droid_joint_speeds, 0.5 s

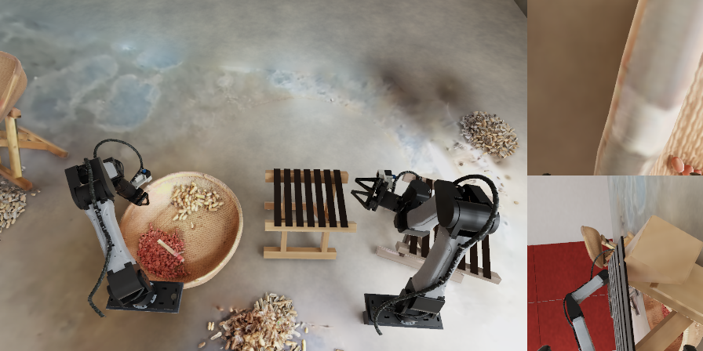R joints -7 122 34 69 -68 75, 376 -272 352, 47 87 -12, -9 -9 -99, 72. L joints 30 162 107 -37 9 56, 404 584 90, 5 -16 -99, -44 -89 12, 74. Camera -98 31 1202, 51 2 -86, 5 -100 1

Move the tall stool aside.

[0.00, 0.19, 0.04, 0.23, 0.00, 0.09, 0.24, 0.00, 0.00, 0.00, 0.00, 0.00, 0.00, 0.20]
